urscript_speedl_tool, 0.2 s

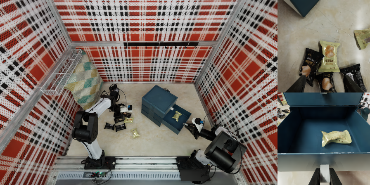R 350 784 338, -70 37 61, 66 1 75, 13. L -117 812 442, 46 89 3, 0 4 -100, 60. Camera 895, 0 77 64, 100 0 0

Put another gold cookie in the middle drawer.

speedl(in_tool([0.000, 0.000, 0.000, 0.00, 0.00, 0.00]), a=5) # right
rq_move(255) # right
speedl(in_tool([0.000, 0.003, 0.001, 0.01, 0.02, -0.01]), a=5) # left
rq_move(81) # left
